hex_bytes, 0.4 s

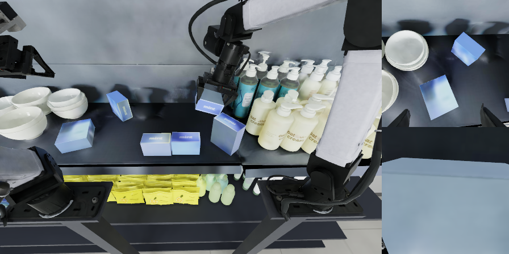R 70 292 454, -27 96 -5, 96 27 2, 84. L -381 160 371, 9 74 66, 100 -7 -5, 71. Camera 404, 1 66 75, 100 -1 0

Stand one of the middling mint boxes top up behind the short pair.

79978A7A08E17EE88B22C800800800800800800373
